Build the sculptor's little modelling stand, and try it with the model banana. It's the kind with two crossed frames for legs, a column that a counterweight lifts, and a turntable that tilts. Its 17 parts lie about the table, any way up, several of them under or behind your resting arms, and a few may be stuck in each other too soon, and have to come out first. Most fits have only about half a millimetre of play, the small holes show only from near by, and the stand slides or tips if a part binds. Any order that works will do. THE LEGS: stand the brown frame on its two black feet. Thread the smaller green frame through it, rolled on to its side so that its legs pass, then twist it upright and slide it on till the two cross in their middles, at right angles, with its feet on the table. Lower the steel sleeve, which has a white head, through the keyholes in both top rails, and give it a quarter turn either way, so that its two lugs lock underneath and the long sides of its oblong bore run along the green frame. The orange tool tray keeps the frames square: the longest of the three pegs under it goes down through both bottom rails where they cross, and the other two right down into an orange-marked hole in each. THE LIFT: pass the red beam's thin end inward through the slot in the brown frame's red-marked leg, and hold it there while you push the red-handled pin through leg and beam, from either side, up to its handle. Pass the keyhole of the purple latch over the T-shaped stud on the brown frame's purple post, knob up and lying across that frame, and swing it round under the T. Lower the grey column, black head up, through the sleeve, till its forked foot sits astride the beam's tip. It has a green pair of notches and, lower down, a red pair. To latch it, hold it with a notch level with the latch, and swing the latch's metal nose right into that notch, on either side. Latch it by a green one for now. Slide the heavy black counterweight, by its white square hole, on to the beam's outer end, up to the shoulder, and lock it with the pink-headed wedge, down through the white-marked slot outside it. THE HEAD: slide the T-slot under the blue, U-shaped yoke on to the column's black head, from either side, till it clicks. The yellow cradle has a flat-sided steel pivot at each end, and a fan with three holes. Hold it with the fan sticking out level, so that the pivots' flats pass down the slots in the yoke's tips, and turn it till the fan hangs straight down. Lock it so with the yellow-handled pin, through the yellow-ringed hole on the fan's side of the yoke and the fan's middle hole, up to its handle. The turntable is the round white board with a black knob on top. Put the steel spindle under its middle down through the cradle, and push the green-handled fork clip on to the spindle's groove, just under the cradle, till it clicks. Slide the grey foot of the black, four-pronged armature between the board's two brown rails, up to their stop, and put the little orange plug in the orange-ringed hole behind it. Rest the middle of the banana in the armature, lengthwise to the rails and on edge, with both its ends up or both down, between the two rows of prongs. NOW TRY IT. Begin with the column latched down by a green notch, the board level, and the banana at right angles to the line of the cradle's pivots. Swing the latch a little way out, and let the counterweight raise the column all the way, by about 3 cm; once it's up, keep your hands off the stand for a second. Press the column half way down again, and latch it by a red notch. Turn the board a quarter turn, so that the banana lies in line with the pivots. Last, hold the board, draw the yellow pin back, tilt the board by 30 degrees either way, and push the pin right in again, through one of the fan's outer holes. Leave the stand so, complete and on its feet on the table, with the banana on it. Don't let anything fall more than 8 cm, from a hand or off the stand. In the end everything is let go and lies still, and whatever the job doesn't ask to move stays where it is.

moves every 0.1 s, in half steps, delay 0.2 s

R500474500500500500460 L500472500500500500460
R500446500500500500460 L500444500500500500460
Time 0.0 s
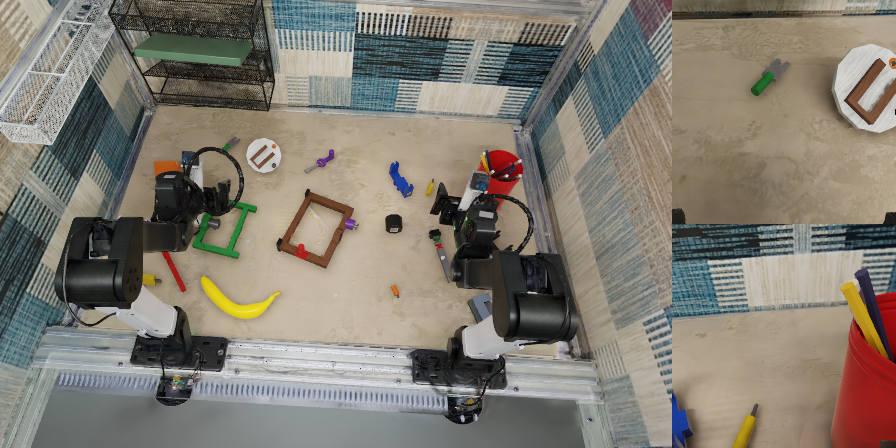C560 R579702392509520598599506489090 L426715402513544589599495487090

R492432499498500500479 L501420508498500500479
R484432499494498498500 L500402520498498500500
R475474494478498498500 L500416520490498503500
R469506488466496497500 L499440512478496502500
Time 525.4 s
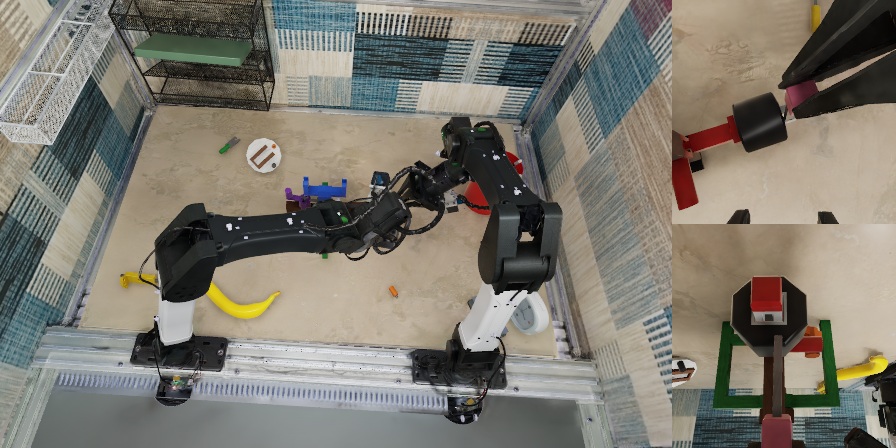C560 R540700378436577499499498400011 L532700363539573556591476468030

R501506508
R501500508
R501500508
R500500506
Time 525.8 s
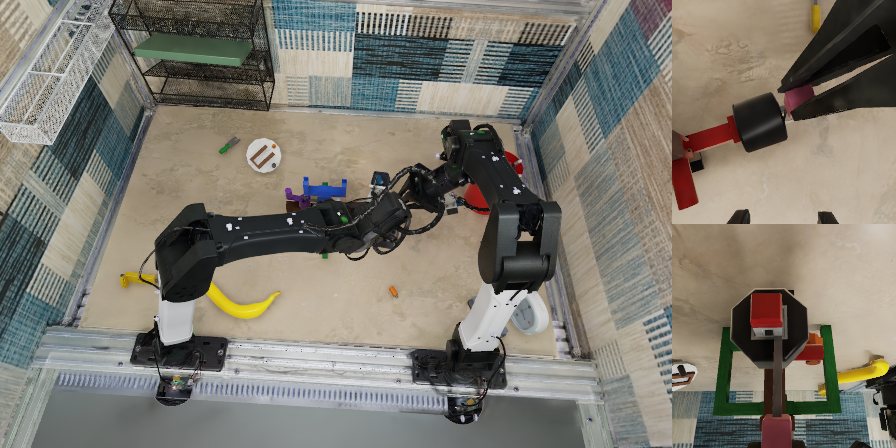C560 R540701378436577499499498400011 L532700363539573556591476468030

R500500506
R500500504
hold
hold
hold
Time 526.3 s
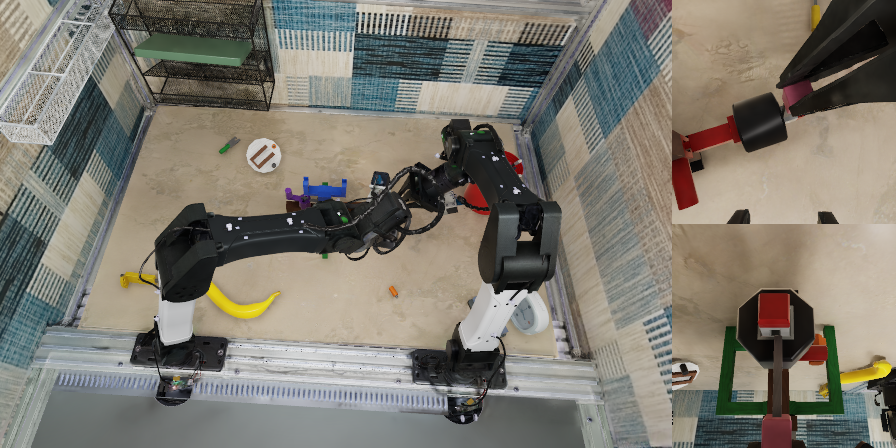C560 R540701379436576500499499400011 L532700363539573556591476468030

hold
hold
R498500500500500496490
R496500500500498494490
R496500500500498494490
R498500502500500494490
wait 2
R500498502500500500490
R504498502500502506490
R502498502501502508490
R500498500499500512490
R500498500499500512490
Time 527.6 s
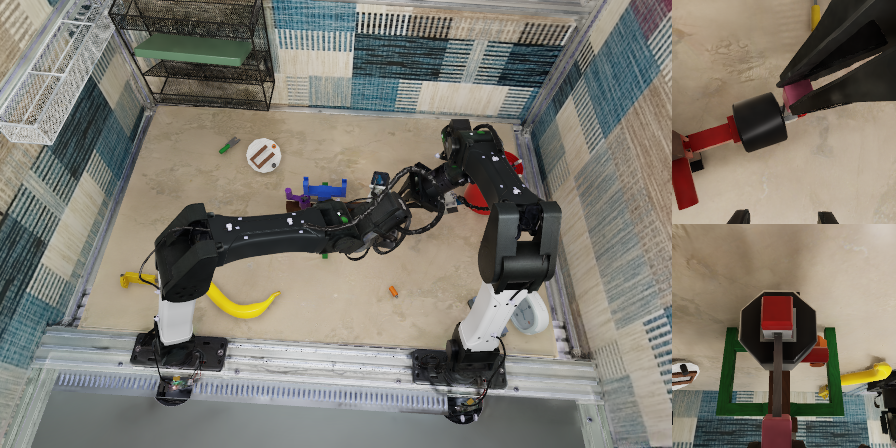C560 R540702379436576500499500400011 L532700363539573556591476468030

R498496500499500514490
R498498498499500510490
R498498498499498508490
hold
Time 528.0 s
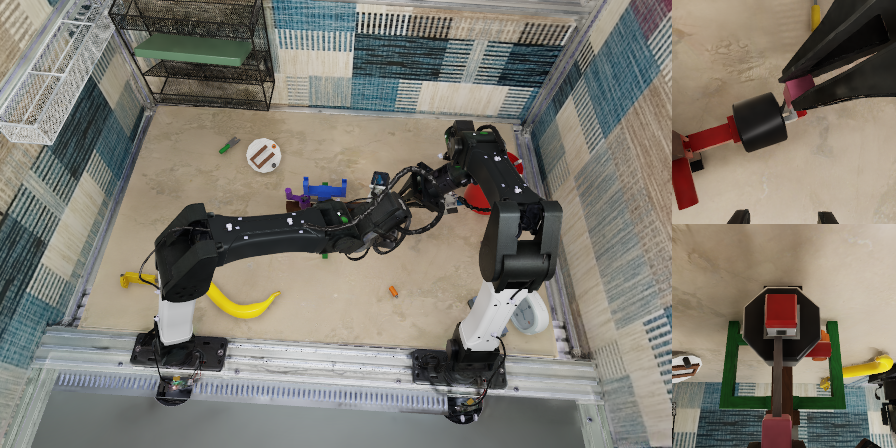C560 R540701379432574501499500400011 L532700363539573556591476468030

hold
R498498496
R498496496
R498496496
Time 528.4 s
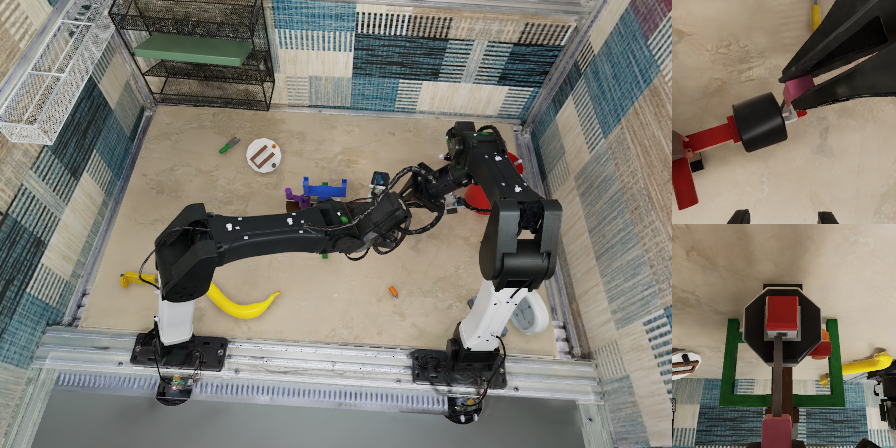C560 R540702379431572500499500400011 L532700363539573556591476468030

R498498496
R496498498
R496498498
hold
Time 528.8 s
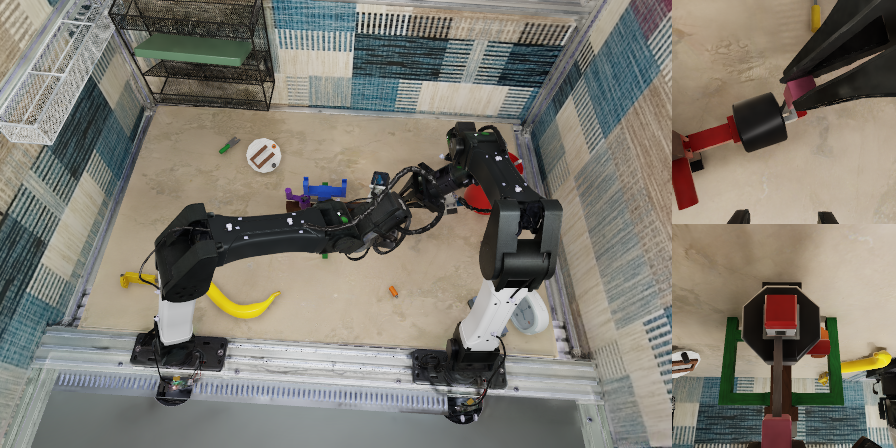C560 R540701379431572500500500400011 L532700363539573556591476468030

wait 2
R496500498
R496500498
R498506498
R498512498
R500522500
R500526502
R502530502
R500524502
R500524502
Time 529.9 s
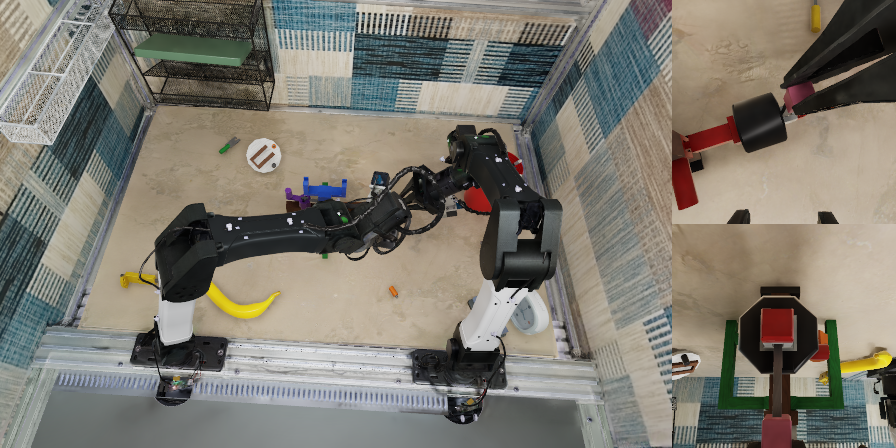C560 R541703379430571500499499400011 L532700363539573556591476468030

R500524502
R502526502
R502528502
R502526500
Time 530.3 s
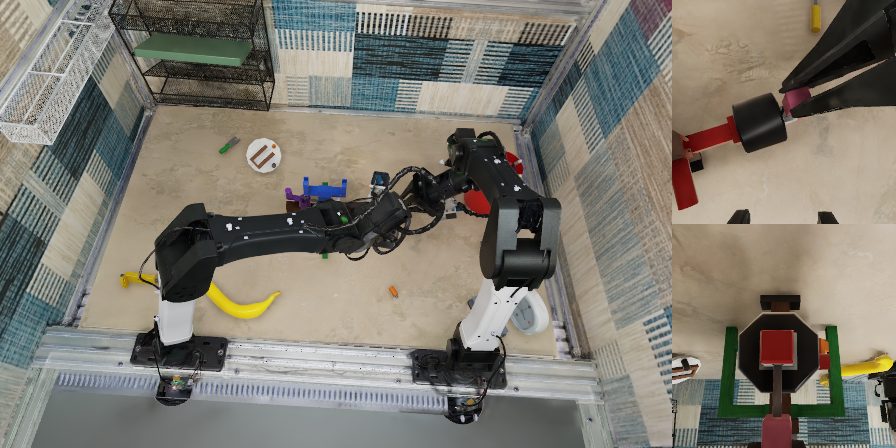C560 R541705379430571500498499400011 L532700363539573556591476468030

R500526500
R500526500
R500526500502496494490
R500526500502496494490
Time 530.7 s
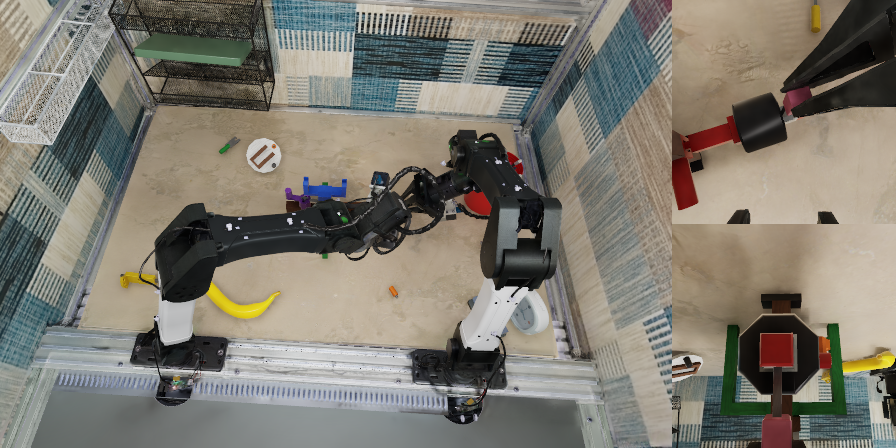C560 R541706379428570501497499400011 L532700363539573556591476468030

R500526500502496494490
R500526500502496494490
R500526500502496494490
R500526500502496494490
R500526500502496494490
R500526500502496494490
R500526500502496494490
R500526500502496494490
R500526500502496494490
R498514500502498496490
R498502498500498498490
R496504498
R494504498502496496490
R494504498502496496490
R492504499502494496490
R492508499502494496490
R492510499502494496490
R494516498502494496490
R496520498502496496490
R496526498502496496490
R498532498502496496490
R500534500500496496490
R500538500498496496490
R502536500502496496490
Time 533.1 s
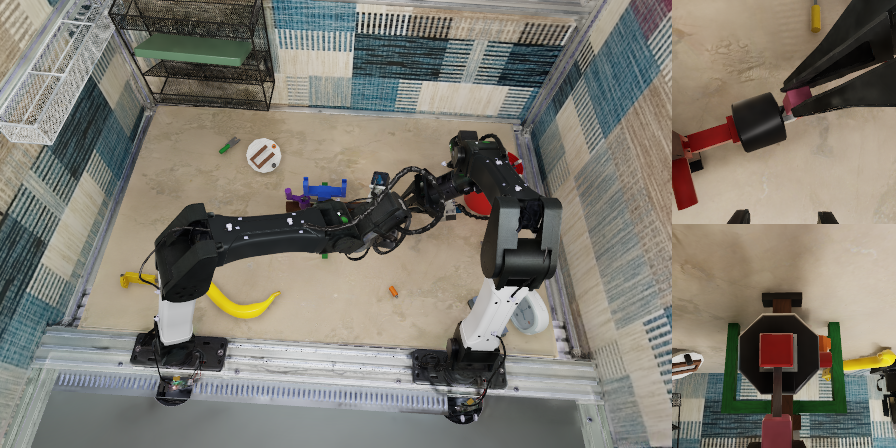C560 R541706379427569501497499400011 L532700363539573556591476468030

R502536498504494498490
R498536496503494490490
R496536496501494484490
R496536496499494484490
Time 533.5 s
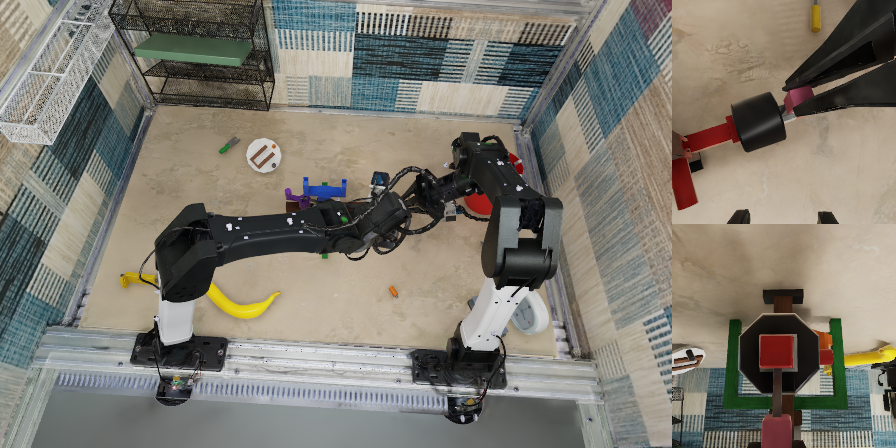C560 R542706379425566502497500400011 L532700363539573556591476468030

R498536496499494486490
R498536496499494486490
R498536496499494486490
R498536498499494486490
R498536498499494486490
R498536498499494486490
R498536498499494486490
R498536498499494486490
R498536498499494486490
R498536498499494486490
R498536498499494486490
R498536498499494486490
R498536498499494486490
R498536498499494486490
R498520498499496492490
R498502498500498498490
R496504498500496496490
R494504496500496494490
R494504496502494494490
R492504497501494492490
R492504497501494492490
R492504497501492490490
R490506499501492490490
R492506499501492488490
R492508499501494492490
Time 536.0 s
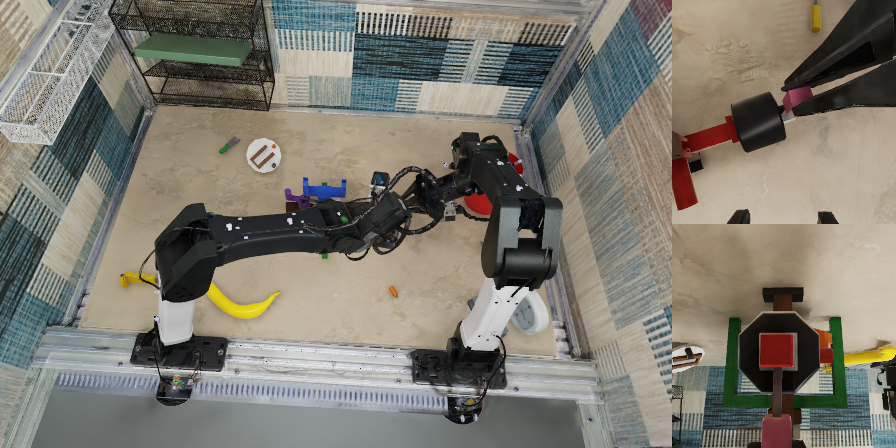C560 R541706379426567502498500400011 L532700363539573556591476468030

R494512498500494494490
R496516498500496494490
R496522500500496494490
R498528500500496494490
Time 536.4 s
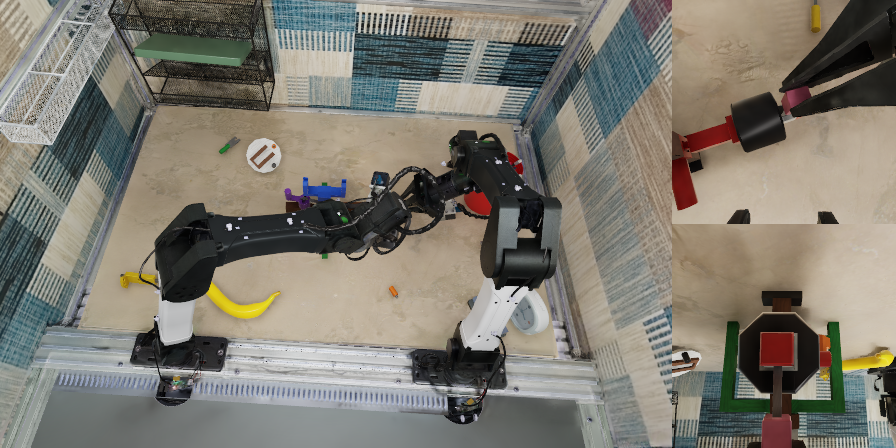C560 R541706379427568501499500400011 L532700363539573556591476468030

R500532500500496496490
R500538500500496496490
R502542500
R504546500
R504548500496498496490
R504548500498498496490
R504548498502496496490
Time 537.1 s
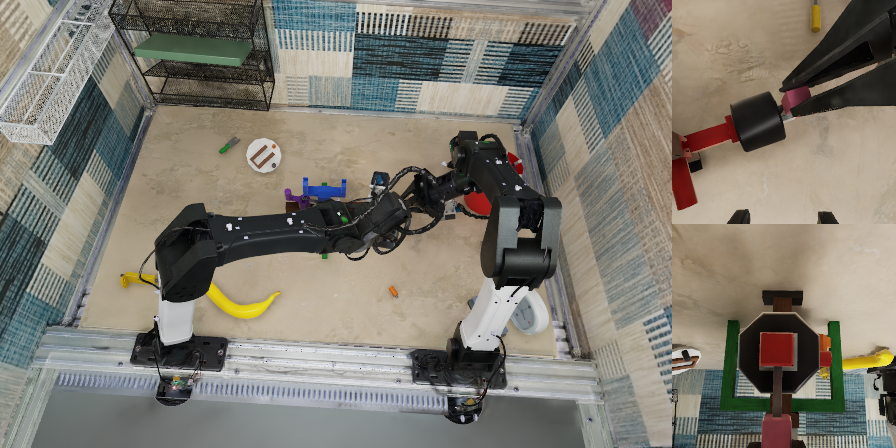C560 R541706379426568501499501400011 L532700363539573556591476468030

R502548496501496490490
R500548494499496484490
R502546494497496484490
R503546492495496486490
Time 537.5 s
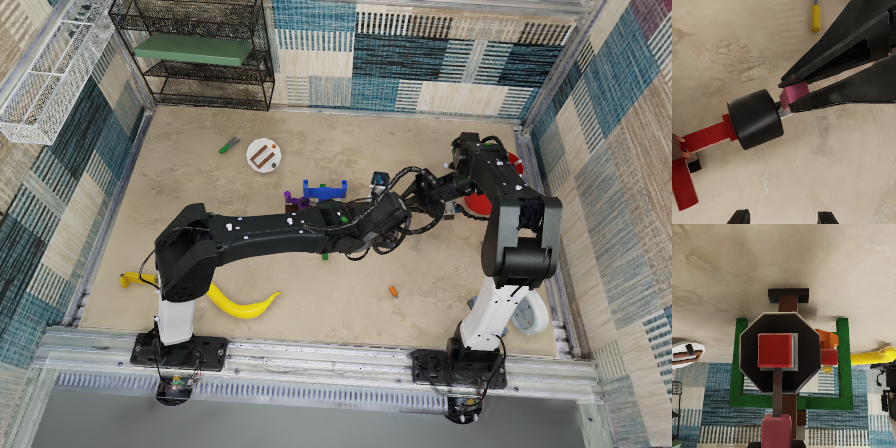C560 R541706380424565503498502400011 L532700363539573556591476468030

R501544492495496486490
R502546494495496486490
R504546494495496486490
R504546494495496486490
R504546494495496486490
R504546494495496486490
R502546494495496486490
R504546494495496486490
R504546494495496486490
R504546494495496486490
R504546494495496486490
R504546494495496486490
R504546494495496486490
R500500500500500500490
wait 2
R502504500
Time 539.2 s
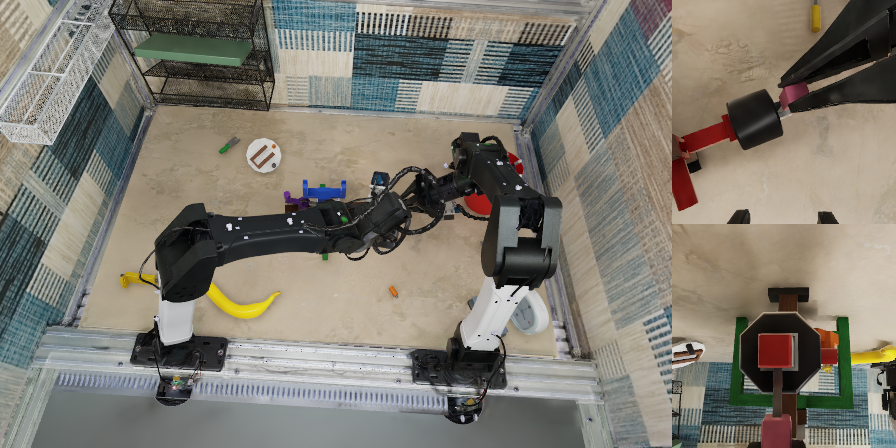C560 R541706380424565503498502400011 L532700363539573556591476468030

R502504500
R498504500500496494490
R494504500499490490490
R492502501499486486490
R490502499501484484490
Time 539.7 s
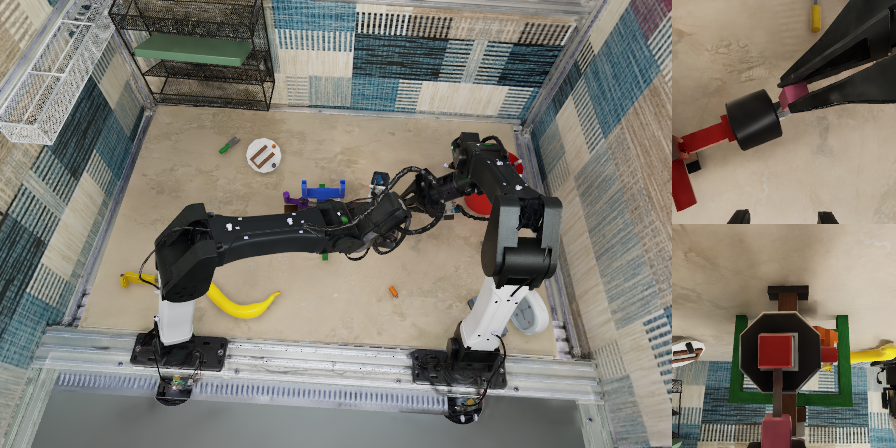C560 R541706380424565502499502400011 L532700363539573556591476468030

R492502499501488488490
R494502498501492492490
R496502498502494496490
R496502498
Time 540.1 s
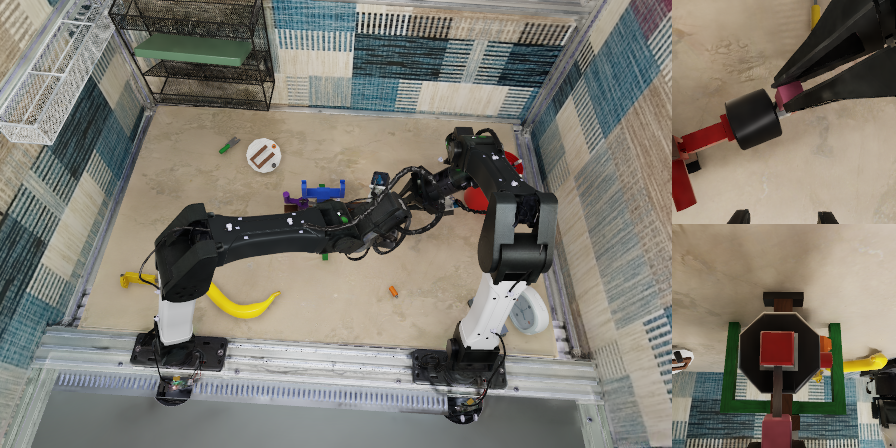C560 R540705380428569498504501400011 L532700363539573556591476468030

R496500498
R496500500
R496502500
hold
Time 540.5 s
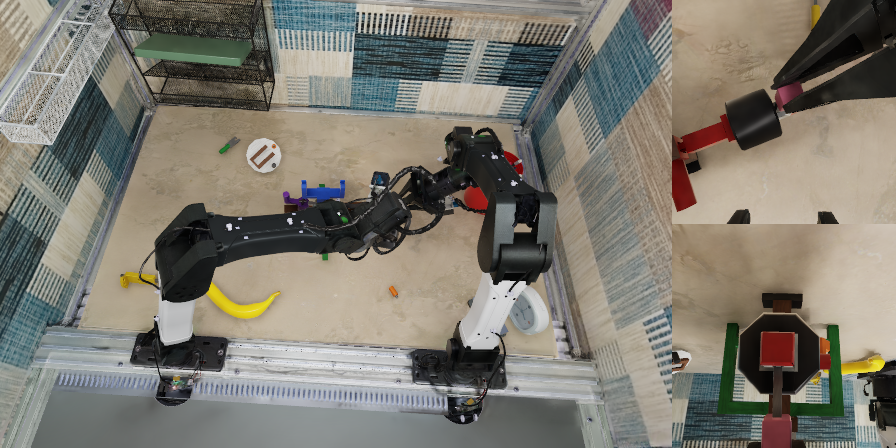C560 R540706380429570497505502400011 L532700363539573556591476468030

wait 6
R496502500498500500490
R496500500
R496502500496500502490
hold
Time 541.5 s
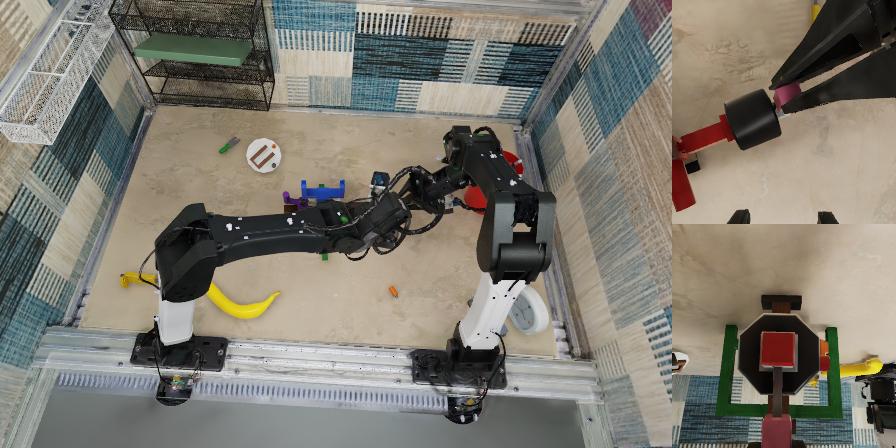C560 R540706380429571497506502400011 L532700363539573556591476468030

R502506500494502502490
R504510500494504504490
R504512502494504504490
R506514502496502506490
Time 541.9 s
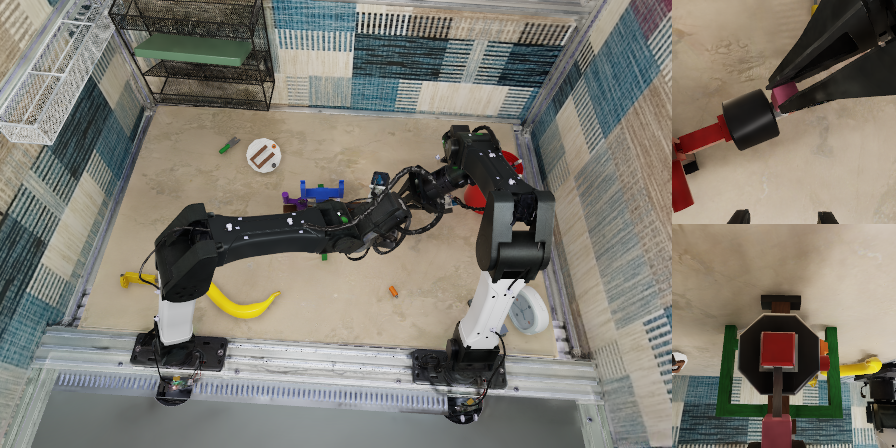C560 R539706380429571496507501400011 L532700363539573556591476468030

R508514499500502504490
R506514498506500502490
R504514498504500496490
R504514498501500490490
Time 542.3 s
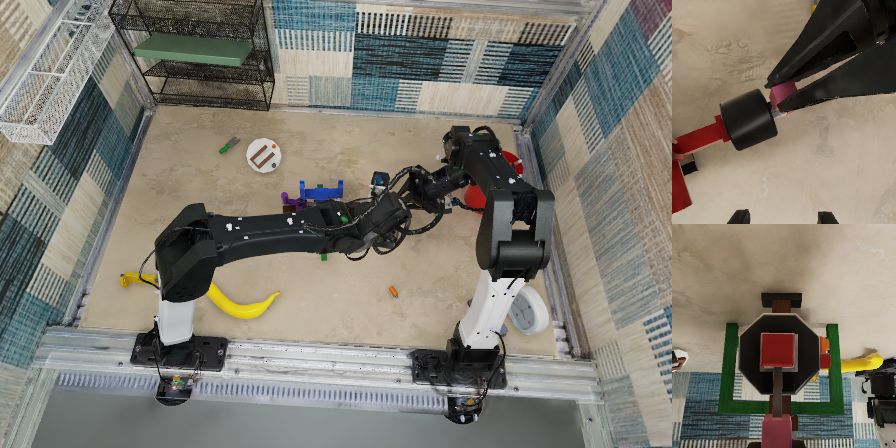C560 R539706380428569496506501400011 L532700363539573556591476468030

R506514498499502490490
R506514498495502490490
R508518497497500492490
R510522499500500494490
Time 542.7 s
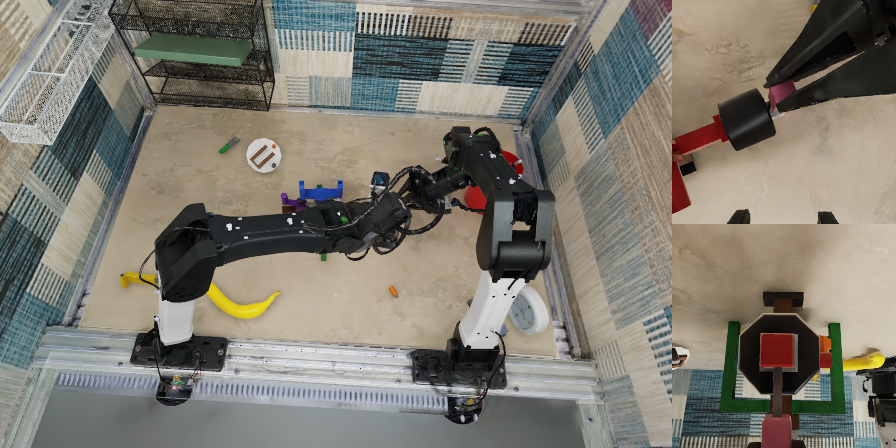C560 R539706380427568497506501400011 L532700363539573556591476468030

R512528499
R512534499
R514538499
R514544499
R516546497496500494490
